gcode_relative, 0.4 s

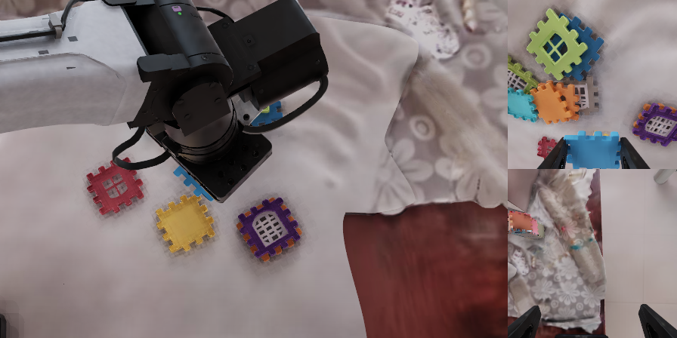R 270 -438 310, 45 2 -89, 1 -100 -2, 95. L 149 78 59, 14 3 -99, -77 -62 -12, 50. Camera -118 13 711, 36 4 -93, -11 -99 -9

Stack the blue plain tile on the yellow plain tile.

T2 G91 G1 X-15.0 Y16.3 Z-4.8 A1.1 B3.3 C-6.3 S39.6
